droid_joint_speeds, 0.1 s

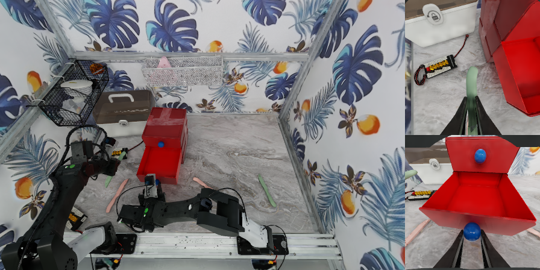R joints 83 125 89 -29 66 63, 209 138 115, 93 5 -37, 6 -100 0, 28. L joints 12 61 46 -38 17 21, 290 314 167, 62 -17 -77, -26 -97 0, 16. Camera -120 -64 872, 63 0 -78, 0 -100 0

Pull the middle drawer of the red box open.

[0.00, 0.00, 0.00, 0.00, 0.00, 0.00, 1.00, 0.00, 0.00, 0.00, 0.00, 0.00, 0.00, 1.00]
